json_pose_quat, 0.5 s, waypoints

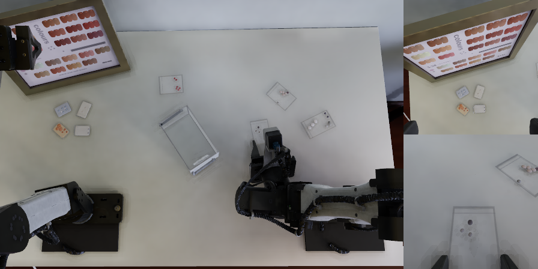R 152 -132 13, 85 13 -51, 15 -99 1, 43. L 278 350 296, 44 -3 -90, -3 -100 1, 93. Camera 2 0 851, 20 2 -98, -1 -100 -3
{"right": {"position": [0.152, -0.132, 0.013], "rotation": [0.035, -0.867, -0.066, -0.492], "gripper": 0.043}, "left": {"position": [0.278, 0.350, 0.296], "rotation": [0.011, 0.974, -0.014, 0.224], "gripper": 0.093}}

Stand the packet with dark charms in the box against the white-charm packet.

{"right": {"position": [0.151, -0.117, 0.053], "rotation": [0.062, -0.867, -0.057, -0.491], "gripper": 0.035}, "left": {"position": [0.278, 0.350, 0.295], "gripper": 0.094}}
